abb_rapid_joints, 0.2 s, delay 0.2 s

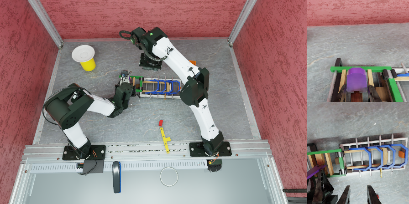R joints 41 129 139 -91 9 51, 364 -28 185, 20 -2 -98, -18 -98 -1, 26. L joints -44 99 32 42 -36 -16, 359 101 90, 93 -7 -36, -8 -100 0, 30. Camera -195 -17 917, 46 -2 -89, -3 -100 0
T_ROB_R: MoveAbsJ [40.6,129.3,139.1,-91.1,8.6,50.6], vmax, fine, tool0;
T_ROB_R: g_MoveTo 26.1;
T_ROB_L: MoveAbsJ [-43.6,98.7,31.8,41.6,-36.3,-16.0], vmax, fine, tool0;
T_ROB_L: g_MoveTo 30.1;

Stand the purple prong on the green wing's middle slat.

T_ROB_R: g_MoveTo 26.5;
T_ROB_L: MoveAbsJ [-43.3,99.9,31.3,43.6,-35.9,-15.8], vmax, fine, tool0;
T_ROB_L: g_MoveTo 0.0;
